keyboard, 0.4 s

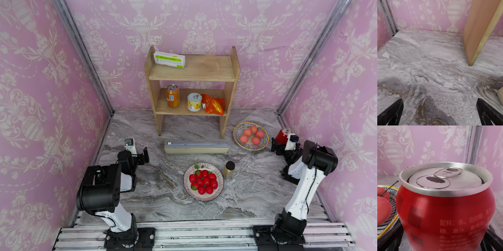R 538 843 611, -2 6 100, 100 1 2, 94. L -270 804 515, -4 36 93, 100 -5 6, 94. Camera 885, 0 76 65, 100 0 0

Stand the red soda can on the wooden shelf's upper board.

-
